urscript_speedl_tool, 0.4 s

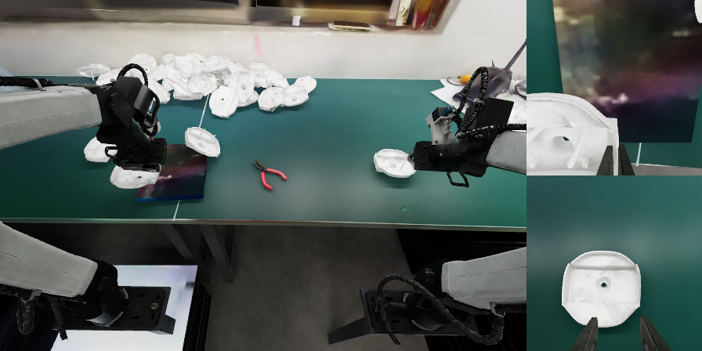R 413 465 425, 6 77 64, 100 0 -9, 37. L -277 468 393, -4 97 24, 100 2 7, 5. Camera 563, 0 79 62, 100 0 0

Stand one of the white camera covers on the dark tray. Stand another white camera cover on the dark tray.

speedl(in_tool([-0.007, 0.052, 0.043, -0.04, -0.03, 0.03]), a=5) # right
rq_move(151) # right
speedl(in_tool([-0.003, 0.010, 0.030, 0.00, 0.00, 0.00]), a=5) # left
rq_move(255) # left
